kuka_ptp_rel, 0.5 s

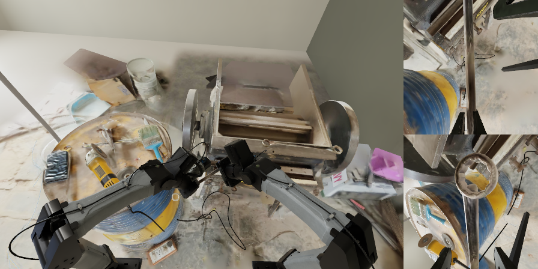R joints 34 85 69 -38 -1 90, 321 -85 169, 47 34 -82, -67 -47 -58, 47. L joints -46 90 73 -43 4 7, 266 21 155, 30 -40 -87, -81 -59 -1, 11. Camera -60 4 838, 64 -1 -77, 2 -100 3

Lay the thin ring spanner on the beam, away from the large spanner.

R: PTP_REL {A1 0.08, A2 2.98, A3 -1.09, A4 4.14, A5 -0.02, A6 0.08}
R: GRIP(19.7)
L: PTP_REL {A1 0.30, A2 -0.16, A3 -0.25, A4 0.24, A5 0.99, A6 0.42}
L: GRIP(0.0)
